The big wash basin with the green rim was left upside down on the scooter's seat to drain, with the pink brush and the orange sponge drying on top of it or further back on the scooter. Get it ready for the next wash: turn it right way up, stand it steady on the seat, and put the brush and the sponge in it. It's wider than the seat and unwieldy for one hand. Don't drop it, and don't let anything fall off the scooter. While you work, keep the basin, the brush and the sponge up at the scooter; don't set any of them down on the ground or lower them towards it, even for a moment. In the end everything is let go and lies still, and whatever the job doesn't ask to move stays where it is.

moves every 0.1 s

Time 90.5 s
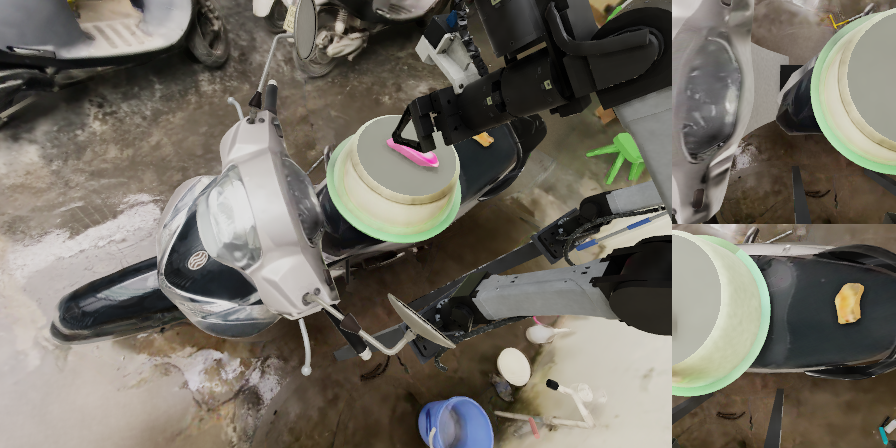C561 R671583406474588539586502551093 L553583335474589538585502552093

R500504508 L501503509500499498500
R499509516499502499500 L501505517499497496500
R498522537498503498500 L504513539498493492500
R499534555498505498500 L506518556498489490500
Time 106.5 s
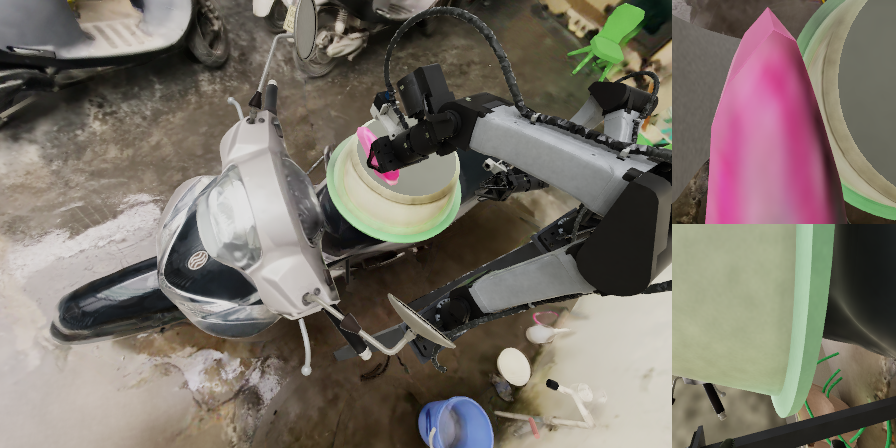C561 R664689391405530488530595501044 L556633359482592534589501546048

R470521496499501510500
R470517500500502508500
R473512505502503505500
R477506510503504503500
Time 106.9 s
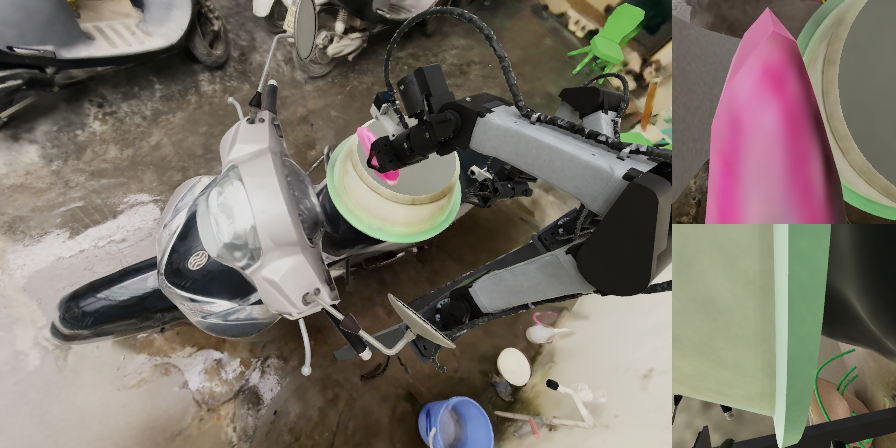C561 R653694386404523485523597497044 L556633359482592534589501546048

R479506512503504502500
R483504516505504502500
R487503518506504502500
R493501516505503502500
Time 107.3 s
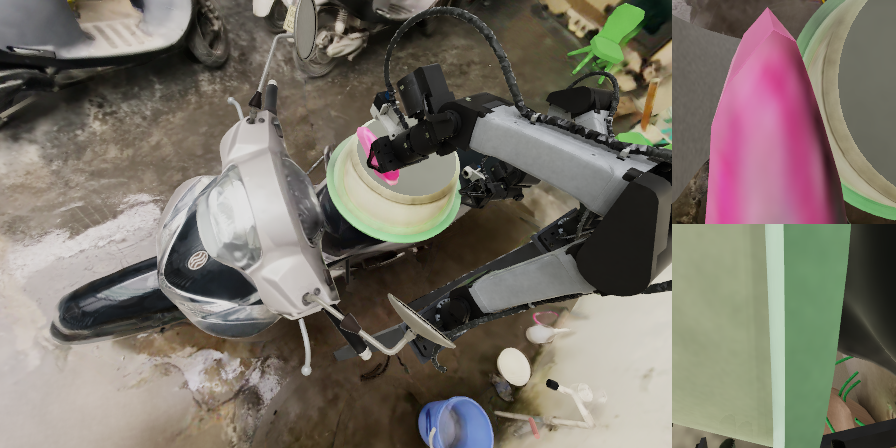C561 R648696387404523487523597497044 L556633359482592534589501546048

R497500512504503502500
R498499509503502501460
R499499506503501501460
R499499504502501501480
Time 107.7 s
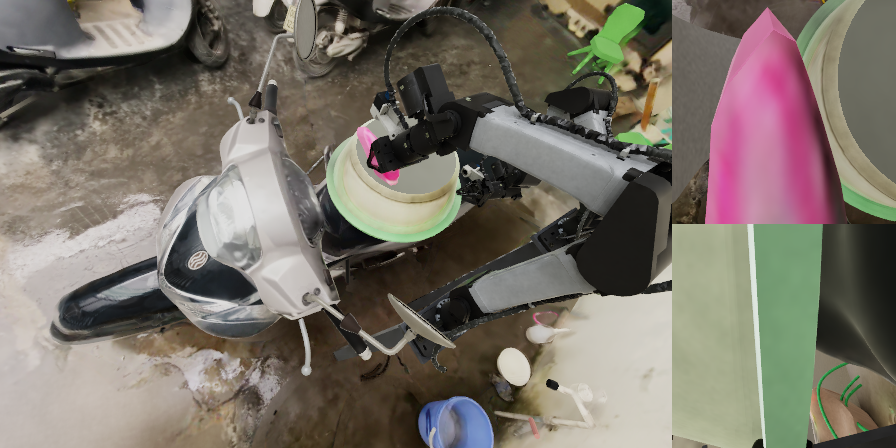C561 R648696388403523488524597496017 L556633359482592534589501546048

R499499504504500502485
R499499504504500502485
R499499504504500502485
R499499504503500502490
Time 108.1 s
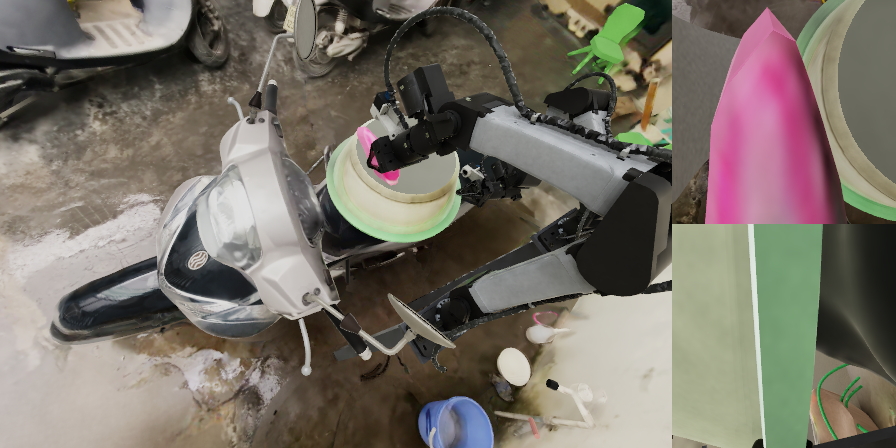C561 R648696388403523489523597496017 L556633359482592534589501546048

R499498504503500501490
R499498504503500501490
R499498503
R499498503
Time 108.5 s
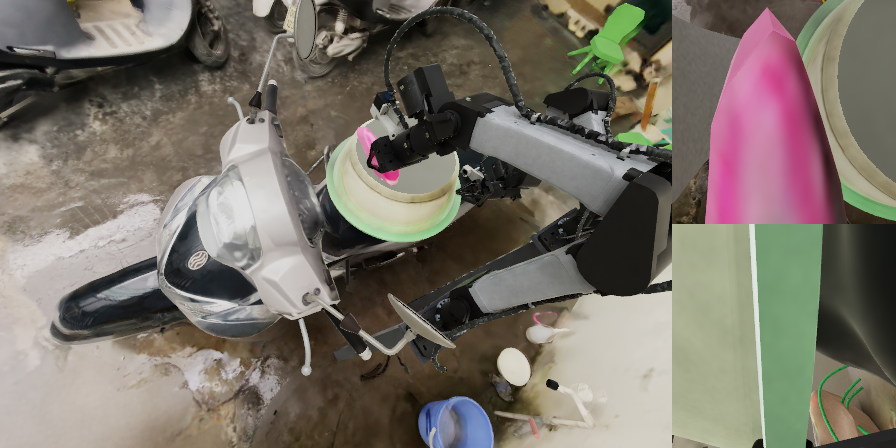C561 R648696389403522489523597496017 L556633359482592534589501546048

R499499502
hold
hold
hold
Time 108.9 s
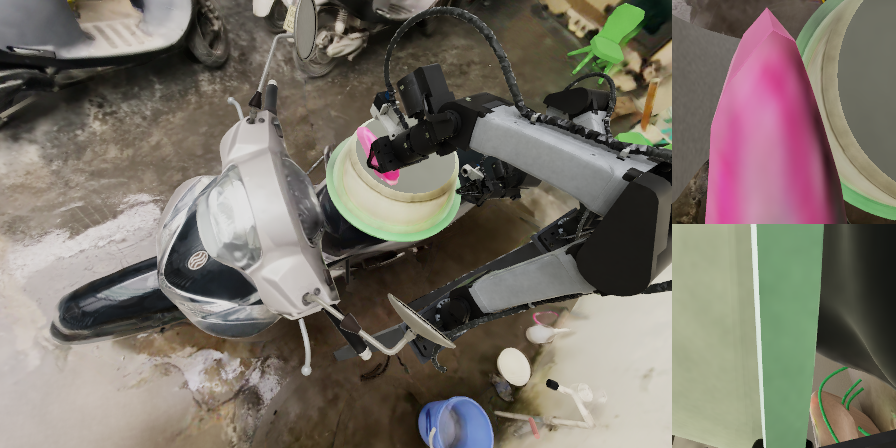C561 R648696389403522489523597496017 L556633359482592534589501546048

hold
R500492500502500499490
R501485500501500497490
R501467502500501494490
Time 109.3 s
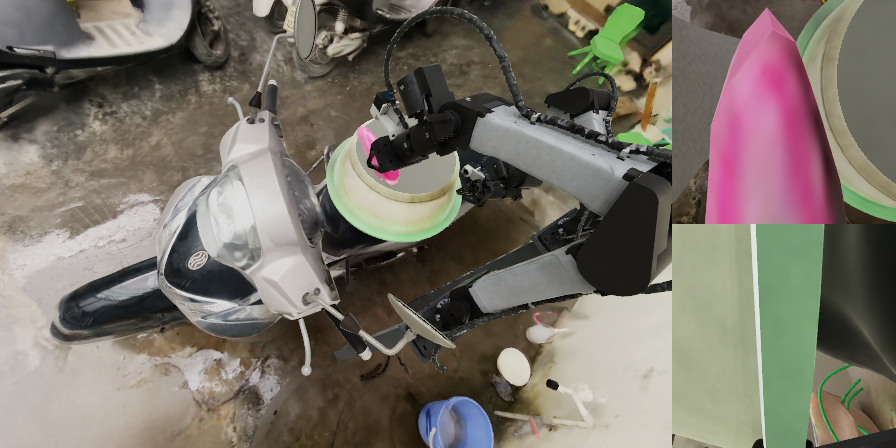C561 R648694388403523490524597496016 L556633359482592534589501546048

R500452506499502490490
R499441508499503489490
R498439508497504488490
R498443507495505488490
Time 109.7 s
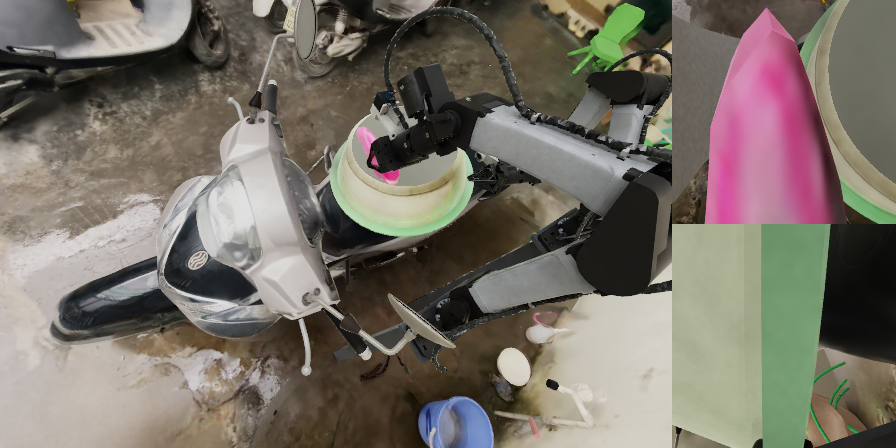C561 R647675390406534492534594500016 L556633359482592534589501546048

R499446504492506487490
R500447503490507486490
R501446501489508484490
R501446499488508482490
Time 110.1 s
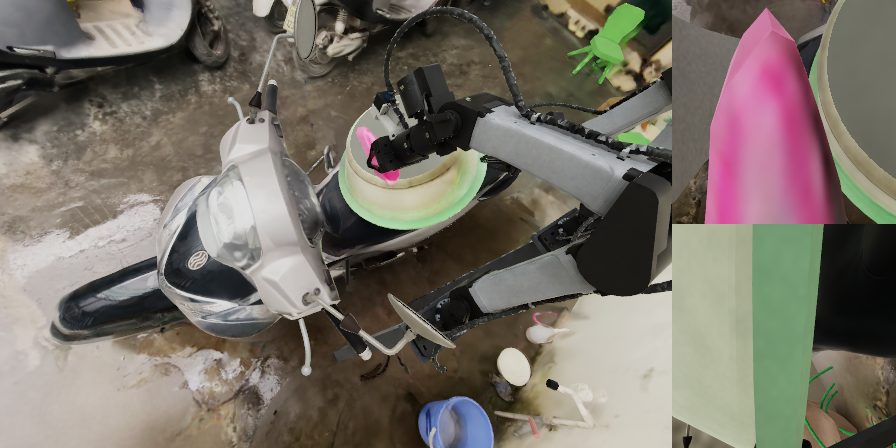C561 R645656392411546496546589500015 L556633359482592534589501546048

R502446499487508481490
R501443502488508480490
R500440503490509479490
R500436503492509478490
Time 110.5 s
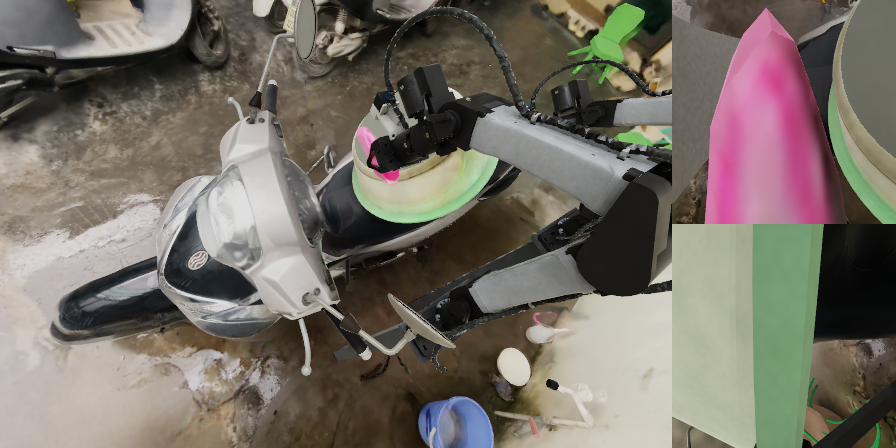C561 R643640394423563498563577495015 L556633359482592534589501546048

R501434504494509478490
R502433505496509477490
R503432506498510477490
R504431506501509477490
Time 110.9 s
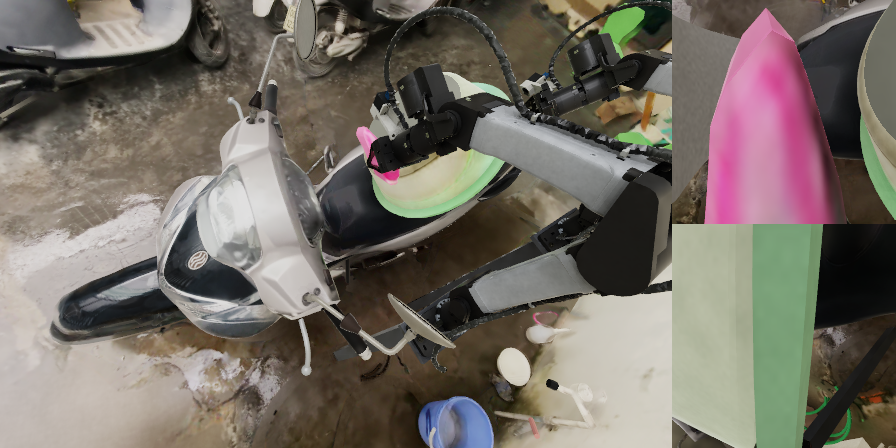C561 R642622395441581498581559492015 L556633359482592534589501546048

R503431508502509478490
R500432511504508480490
R499431512507507481490
R501435512512506483490
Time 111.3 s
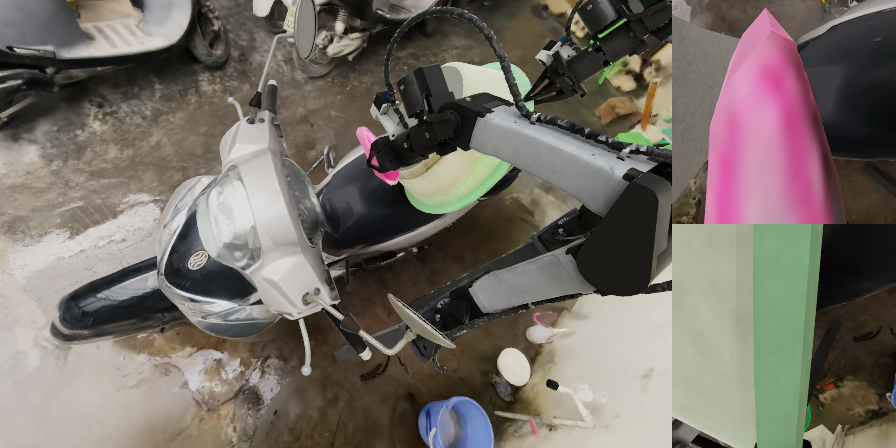C561 R640606397466594499594534493015 L556633359482592534589501546048

R501437511517504486490
R502443509523501490490
R504448510528499492490
R506453513530495493490
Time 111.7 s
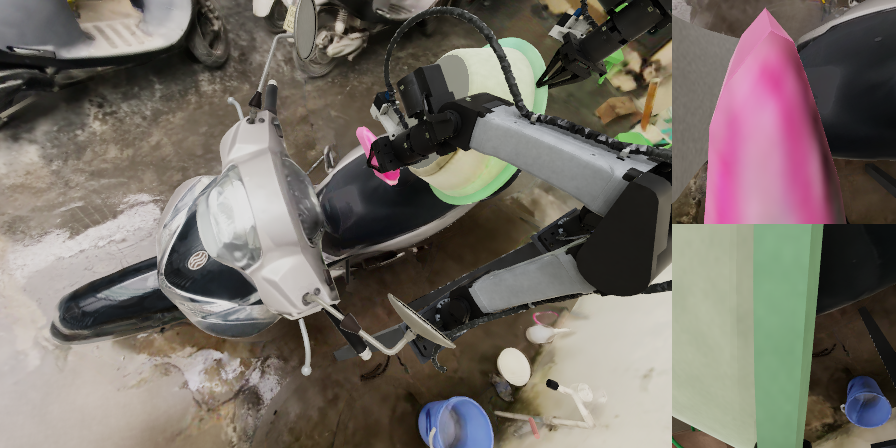C561 R639596396481598510598518505015 L556633359482592534589501546048

R508453518532493492490
R509453524532491493490
R508455528533490494490
R508459533532488494490
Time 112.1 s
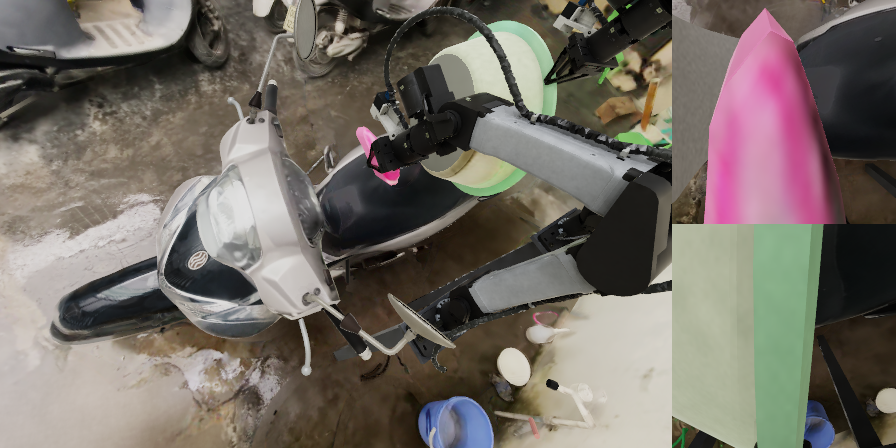C561 R641593396491597521596503526015 L556633359482592534589501546048

R508461535532486494490
R510460538531485493490
R510460541530484492490
R511460545529484491490
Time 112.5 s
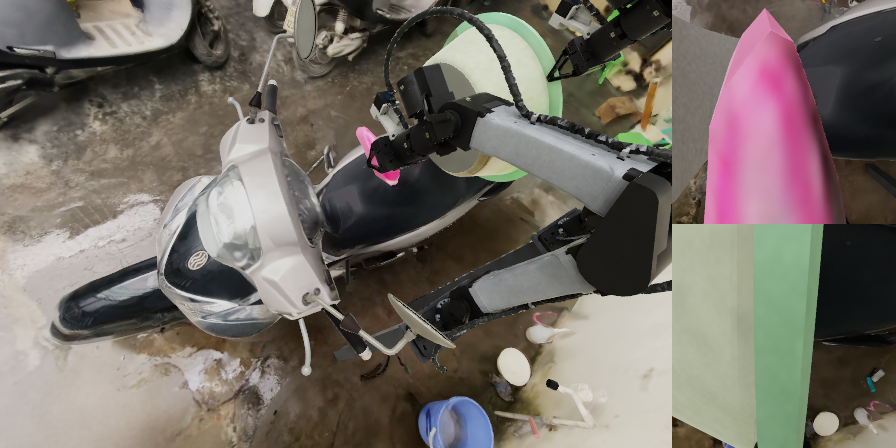C561 R643592399497596529585487550015 L556633359482592534589501546048

R512460548528484491490
R514461553527485489490
R517461556527486488490
R520463559527487486490
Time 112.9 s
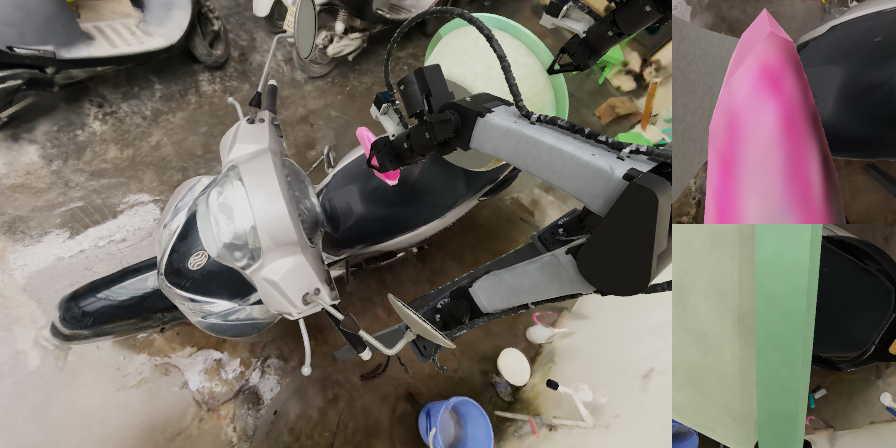C561 R646592407502594534566473570015 L556633359482592534589501546048

R522465560527488484490
R525470562526489482490
R527473564526490481490
R529479564526491480490
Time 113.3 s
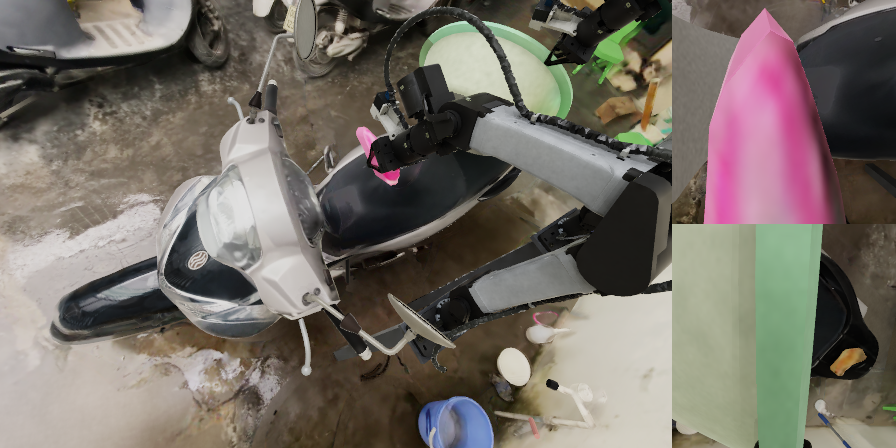C561 R650594417509591540545461580015 L556633359482592534589501546048

R530485564527492480490
R530490560526495481490
R529488556526497482490
R525478547526501487490
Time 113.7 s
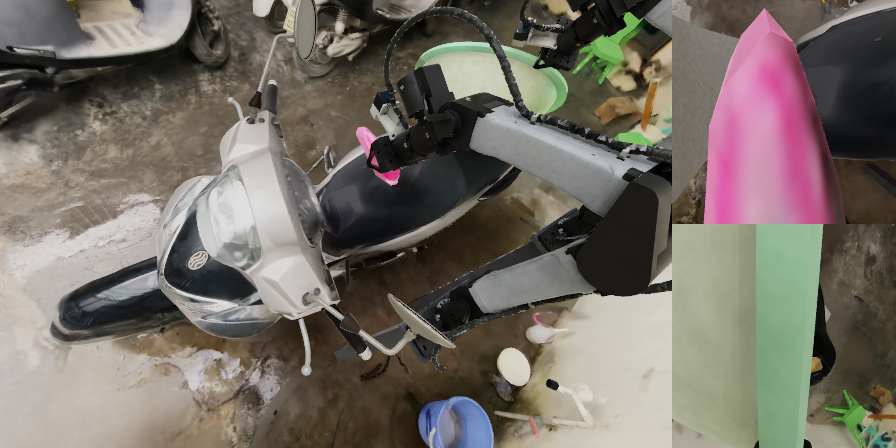C561 R655605429517587546520451585015 L556633359482592534589501546048

R521469541526504492490
R517460535526507496490
R516456530525509499490
R517456526524511499490
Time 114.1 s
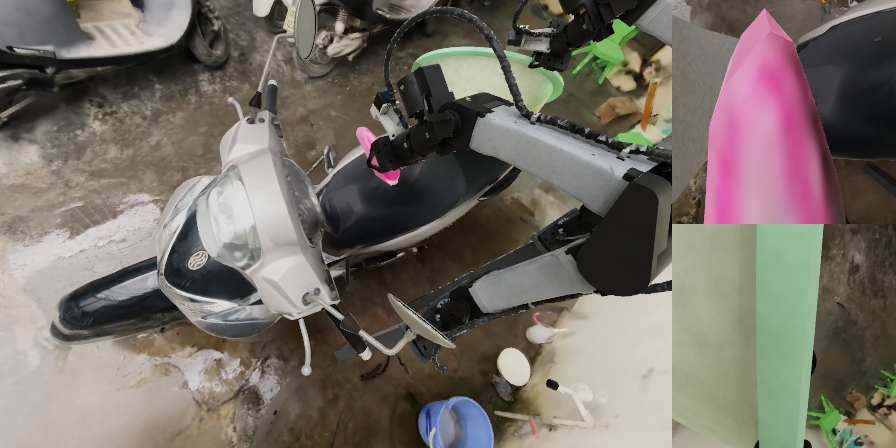C561 R655606433516584551512447584015 L556633359482592534589501546048

R519457523522513499490
R520458520521513499490
R521459519521514499490
R521459519521513499490
